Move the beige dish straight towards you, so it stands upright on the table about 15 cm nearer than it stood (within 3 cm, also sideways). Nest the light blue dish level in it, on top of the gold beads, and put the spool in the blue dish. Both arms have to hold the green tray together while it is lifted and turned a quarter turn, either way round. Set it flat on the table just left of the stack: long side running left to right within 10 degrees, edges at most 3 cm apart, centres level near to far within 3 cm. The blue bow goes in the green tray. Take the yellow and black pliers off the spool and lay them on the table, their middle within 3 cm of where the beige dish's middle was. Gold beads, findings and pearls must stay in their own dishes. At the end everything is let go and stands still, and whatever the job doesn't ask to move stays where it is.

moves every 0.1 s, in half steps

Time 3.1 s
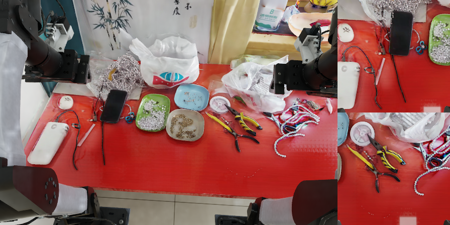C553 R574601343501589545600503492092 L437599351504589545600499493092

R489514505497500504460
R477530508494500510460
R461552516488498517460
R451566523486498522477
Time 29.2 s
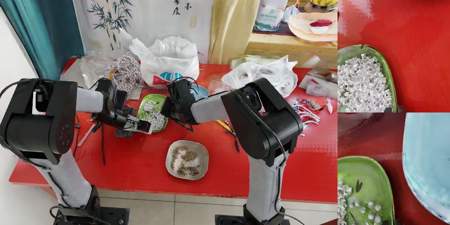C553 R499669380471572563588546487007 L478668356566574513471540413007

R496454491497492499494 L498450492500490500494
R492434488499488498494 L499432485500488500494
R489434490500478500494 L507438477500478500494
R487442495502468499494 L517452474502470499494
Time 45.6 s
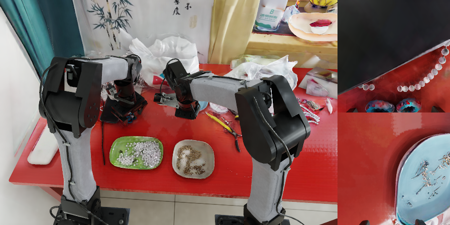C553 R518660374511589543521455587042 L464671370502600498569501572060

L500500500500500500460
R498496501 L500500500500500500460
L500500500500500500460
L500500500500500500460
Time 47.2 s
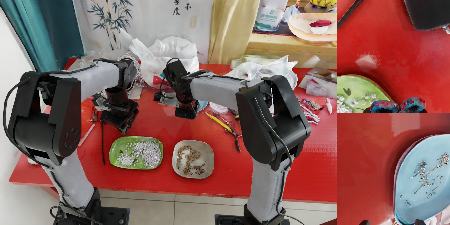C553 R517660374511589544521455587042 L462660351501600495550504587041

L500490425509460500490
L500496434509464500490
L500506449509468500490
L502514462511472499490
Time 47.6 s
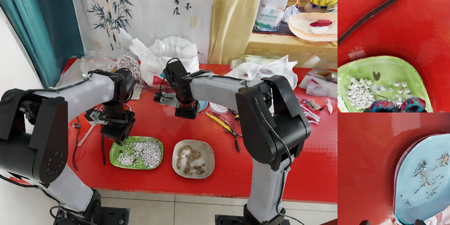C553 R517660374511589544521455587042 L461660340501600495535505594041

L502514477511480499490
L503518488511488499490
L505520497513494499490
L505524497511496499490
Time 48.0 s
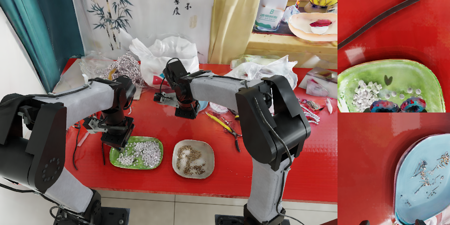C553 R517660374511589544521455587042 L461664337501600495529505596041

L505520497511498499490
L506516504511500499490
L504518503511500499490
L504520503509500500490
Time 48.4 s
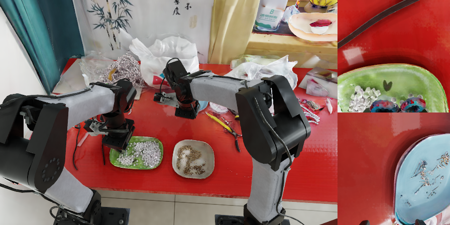C553 R517660374511589544521455587042 L461666337501600496528503596041

L503522501507500501490
L503522501507500501490
L504520498507500501490
L503516496
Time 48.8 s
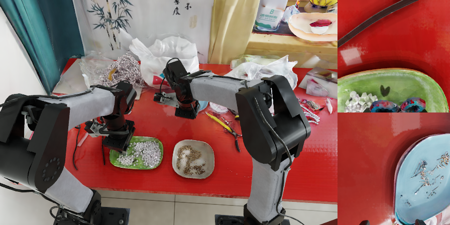C553 R517660374511589544521455587042 L461668337502600498528501596041

L501512497
L501510497
L500510496
L500510496
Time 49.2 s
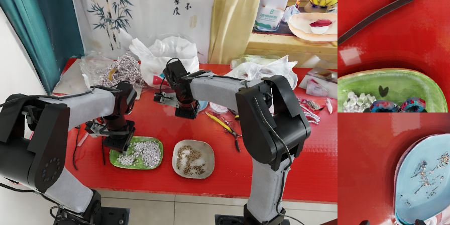C553 R517660374511589544521455587042 L461668337502600499528501596041

L500510496
L500510496
L499510494
L499510494
L500510496
L500510496
L500508496
L500510496
L500510496
L500510496
L500510496
L500510496
L500506496
hold
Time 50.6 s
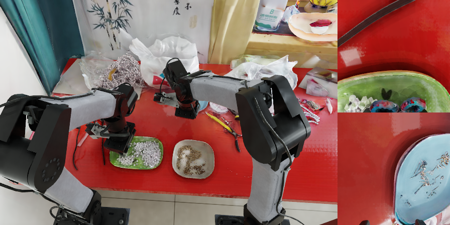C553 R517660374511589544521455587042 L461669336501600499528501596041

hold
hold
hold
R502500495498506505488
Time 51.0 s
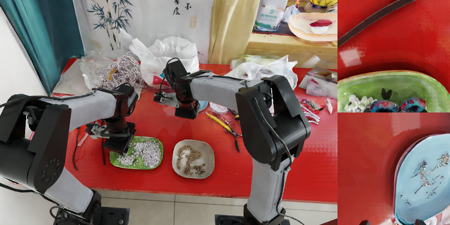C553 R517660374511589544521455587039 L461669336501600499528501596041

R505500487495510509488 L499500503500500500490
R511498471492522515493 L501500502500502500514
R518496458486530522500 L501500502500502500513
R523496445482538528500 L501482502500502500512
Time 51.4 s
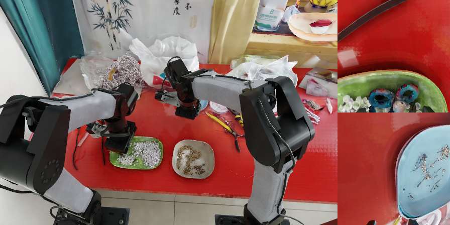C553 R519657372510590542530457585030 L462669338501600501528498596052

R527502434478544533500 L497466493
R529512425474546534500 L492444493
R528520418470546534500 L487422495498504501500
R527524417468546535500 L477420502507516497500
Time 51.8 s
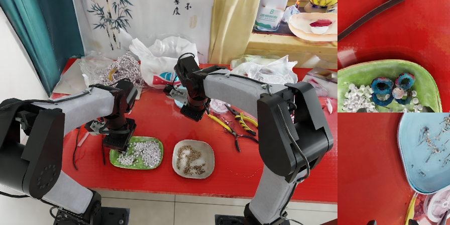C553 R523654365505594535552468579030 L462664338502600503528496596052

R525522417468546535500 L466432498511528495500
R523520416468546535500 L452446496514538493500
R520516415468546535500 L450454497516546492500
R518516416468546535500 L451460494517552490500
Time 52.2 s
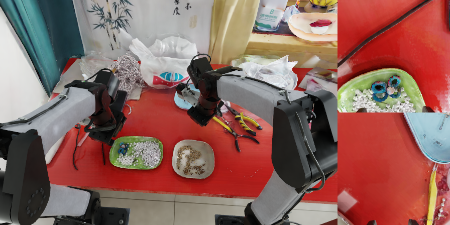C553 R527653357497597526572484568030 L453655341504599515539484591052

R518516416469546537500 L457466494516556488500
R517516415467546538500 L463466496520558486500
R515516415467546538500 L466466498522562485500
R514514416467546538500 L470464501525562484500
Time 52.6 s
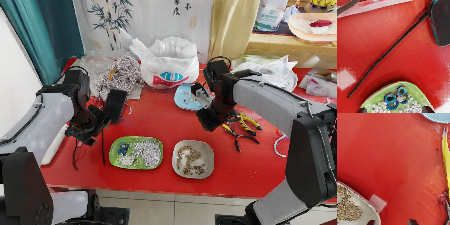C553 R532652349487597520586501551030 L443651341511597524555475579052

R512514417467544538500 L474462506527564483500
R509512416467544538500 L477458508529566482500
R509512416467544538500 L478452510534566482500
R507510417468544540500 L477446517535566481500
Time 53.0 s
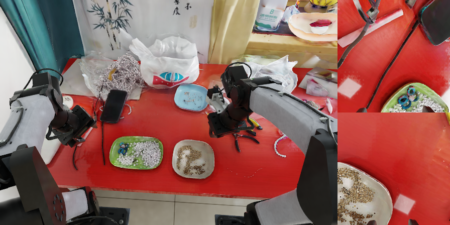C553 R536651341478596516593516533030 L436649341520594529568466565052

R505510418466544540500 L477442522537566480500
R502510420466542540500 L478442524537566480500
R498512421466542540500 L479442521539564479500
R495514427467542542500 L478440519541562479500
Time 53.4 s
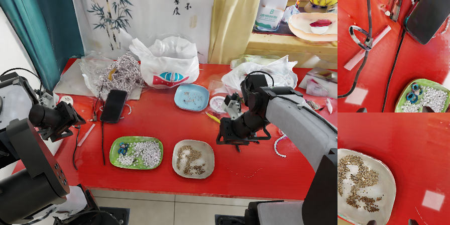C553 R540650332466593514594534508030 L427644344534588534580454539052

R493514433469540541500 L480440518541560479500
R486512447472528535500 L495448513534548482500
R481516451476520529500 L501450511531542481500
R480520452481514525500 L502452508528538480500
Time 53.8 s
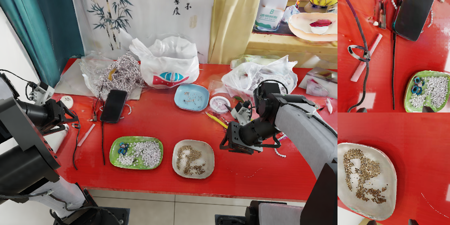C553 R542651328458590513590544492030 L422641345545582535584448516052

R481522451482514522500 L492452511528532480500
R483518459484510518500 L500458509525524482500
R481520469486508518500 L508460507520518482500
R479524474485506516500 L510460506518514483500
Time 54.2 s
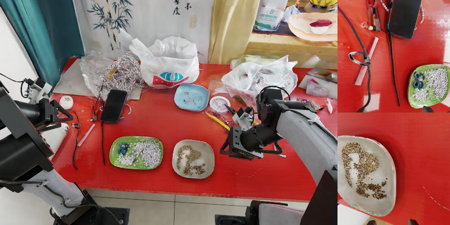C553 R541653325455589512588546488030 L420639346550579534584445503052

R479528474487504515500 L506462508516510482500
R478528482489504514500 L504464509514508482500
R477530484491504513500 L504464509514508482500
R478528486491504513500 L504466509514506482500
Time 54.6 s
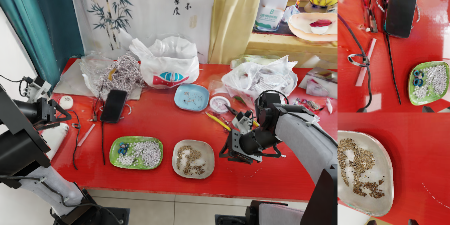C553 R541655323455589511588546486030 L419638346553578533583445498052

R481524487491504513500 L506466508512504483500
R480518485491502513500 L509468509512502483500
R480516485491502513500 L509468509510500484500
R479516483491502513500 L509470509510500484500
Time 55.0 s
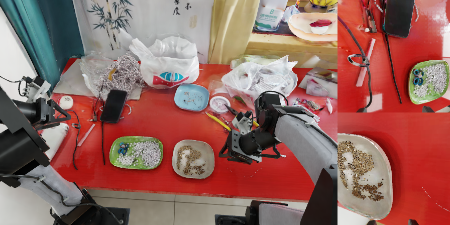C553 R541656324455589512588546486030 L419638346554578533583444496052

R481516483489502514500 L509470509510498484500
R480516481489500514500 L507470510510498484500
R480516481489500514500 L509470509510498484500
R480516481488500512500 L509470509510498484500
R480516481488502512500 L509470509510498484500
R481516483488502512500 L509470509510498484500
R481516483490500511500 L507470510510498484500
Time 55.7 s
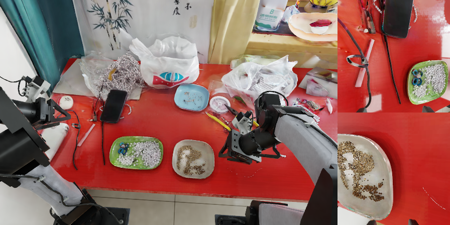C553 R541656324455588512587546486030 L419637346554577534583444496052

R481516483490500511500 L506472508508500485500
R481516483490500511500 L508480507506500489500
R481516483490500511500 L509486505504500489500
R481516483490500511500 L509486505505500491500
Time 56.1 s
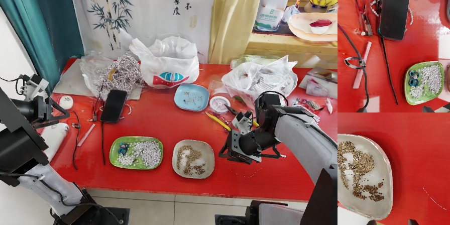C553 R541656324455588512587547486030 L419635346556575535581442495052

R481516483490500511500 L507486506505500491500
R483514484490500511500 L507488506505500491500
R487508491493500508500 L507488506505498491500
R491504495496502506500 L507488506505498491500
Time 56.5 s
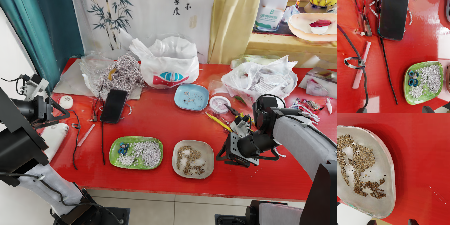C553 R539657322452587509586549484030 L419635346556575535581442495052

R495502498 L507488506505498491500
R496502497 L507488506505498491500
R498502496 L506488504503498492500
R498502496 L505490502503500492500
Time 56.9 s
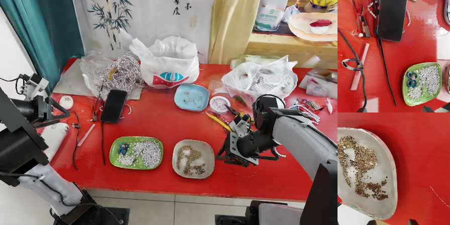C553 R539657322451587509585550484030 L419635347557574536580441494052

R498502496 L504492503502500495500
R498502496 L504492503502500495500
L502492504
R496508497498498501500 L502492504
R496512500 L502492504
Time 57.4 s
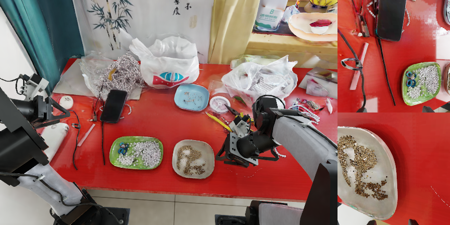C553 R539658322451587509585550484030 L420635347557574536580440494052

R496516500 L502492504
R496518500498496501500 L502492504
R495518503 L504494503
R495516503 L503496501
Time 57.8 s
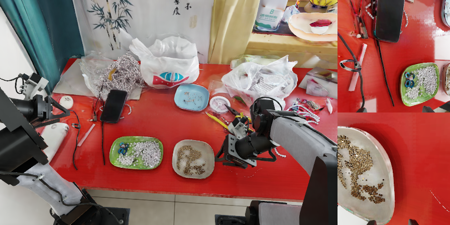C553 R538660322450587508585550484030 L420634347558573536579439494052

R495516503503496501500
R495516503
R493516503
R493518503
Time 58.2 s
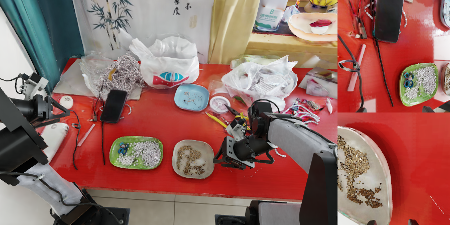C553 R538663322450586508585550485030 L420634347559572536579439494052

R493518503
R493516503
R493516503
R493516503
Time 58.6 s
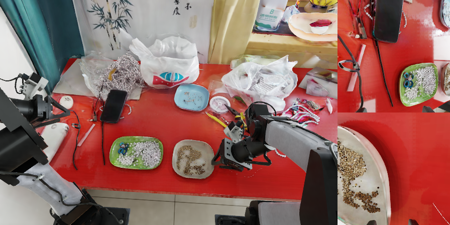C553 R536665322450586507585550486030 L420634347559572536579439494052

R493518503
R493518503
R494518505
R495516504
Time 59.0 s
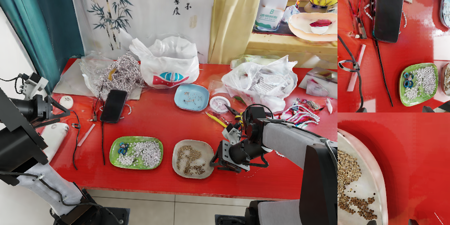C553 R536668322450586507585551486030 L420634347559572536579439494052

R495516504
R497518504
R497518504
R500500500
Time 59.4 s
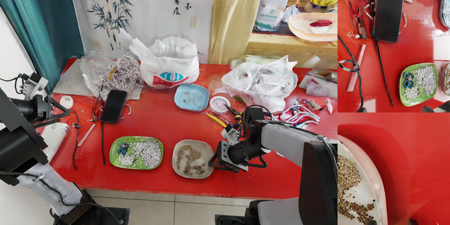C553 R535669323449586508584552486030 L420634347559572536579439494052

R500500500500500500500
hold
hold
R502500499500500500470
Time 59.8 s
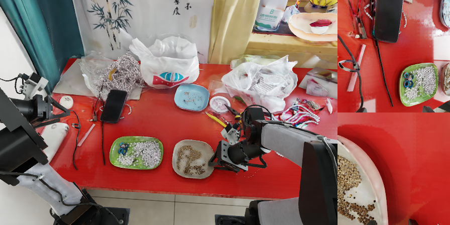C553 R535669323448585508584552486020 L420634347559572536579439494052

R502500499500500500470
R502502499499500498490
R506504499500500496494
R506504499500500496494
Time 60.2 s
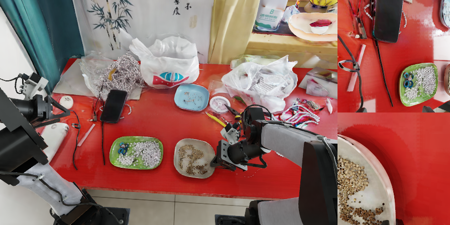C553 R534669323447585509583553486007 L420634347559572536579439494052

R506504499500500496494
R504492500499502498494
R504478498500504500494
R493470499501506502494
R483462497502508504494
R471474496501506502494
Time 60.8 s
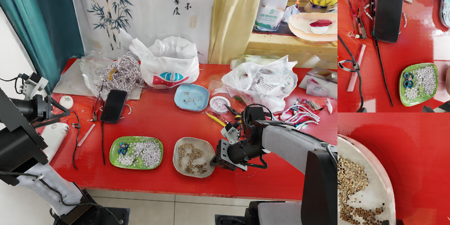C553 R533666322447584511583554485007 L420634347559572536579439494052

R466486494
R473496495
R487506500
R494510507503506501494
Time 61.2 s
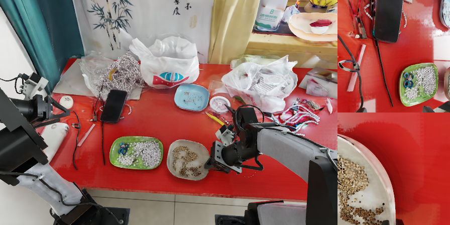C553 R529666320447584508582554482007 L420634347559572536579439494052

R498512510504504500494
R498508510
R498510510
R498512510
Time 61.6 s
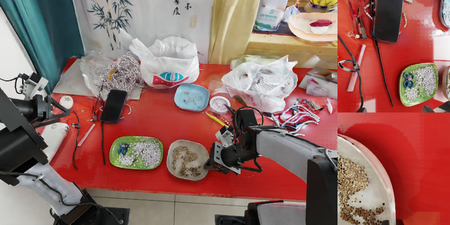C553 R528668320446584509582554482007 L420634347559572536579439494052

R497518508
R497514508
R500510504
R503510501
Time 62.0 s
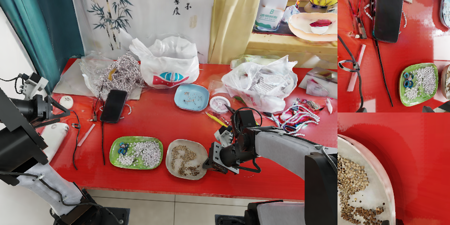C553 R528669321445583510581556483007 L420634347559572536579439494052

R504510500
R504510500
R504510498
R504510498
R505510497
R505510497
R505510497
R505510497
R505510497
R505510497
R504504498499500498494
R502500499
R502500499499500498519
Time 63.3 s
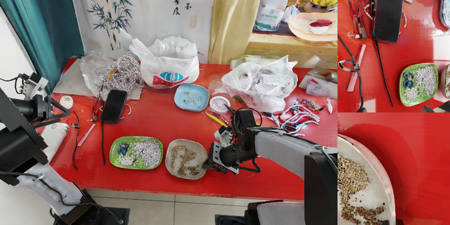C553 R527669321445583510581556483007 L420634347559572536579439494052

R502500499499500498519
R502500499499500498515
hold
hold
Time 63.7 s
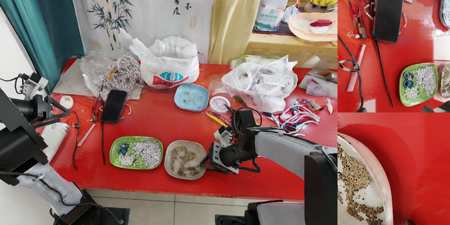C553 R527669321445583510581556483025 L420634347559572536579439494052

hold
R506482499
R511466499
R518440505
R520416515507500501500
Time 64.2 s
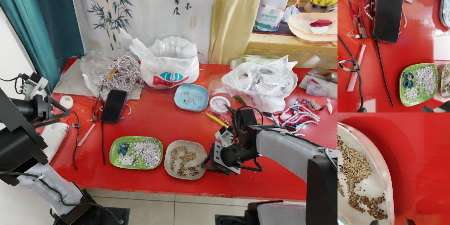C553 R528666321445583509581555481025 L420634347559572536579439494052

R516424525513488494517
R508446523514478487517
R499468527514466478508
R495482536516462473500
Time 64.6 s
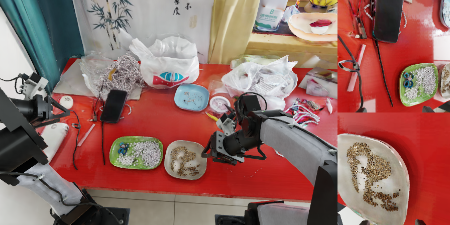C553 R529658324448585510584553489042 L420634347559572536579439494052

R493486545519458469500
R496486553523458469500
R498484556525458468500
R497484559527458468500
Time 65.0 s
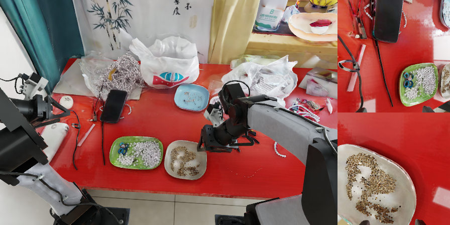C553 R526658332460592507591538514042 L420634347559572536579439494052

R497484559524458467500
R497484559524456467500
R498484561524456467500
R499484560524456467500
